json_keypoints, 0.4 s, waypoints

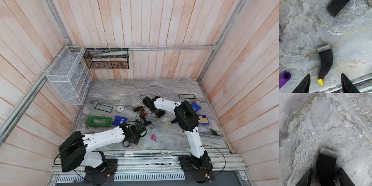R 365 -129 14, 25 -45 -86, -88 -48 -1, 45. L 153 98 56, 24 -9 -97, -40 -92 -2, 52. Camera -117 59 880, 63 -1 -78, -2 -100 0
{"right": {"points": [334.7, -75.6, 117.2, 393.6, -113.6, 14.5, 336.6, -144.9, 14.0]}, "left": {"points": [124.6, 108.4, 172.3, 138.7, 65.0, 55.6, 167.5, 131.4, 56.8]}}

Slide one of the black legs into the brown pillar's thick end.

{"right": {"points": [334.6, -76.1, 116.6, 392.7, -115.3, 14.3, 338.0, -145.6, 14.0]}, "left": {"points": [124.9, 108.3, 172.4, 139.1, 65.3, 55.6, 167.5, 130.9, 56.8]}}
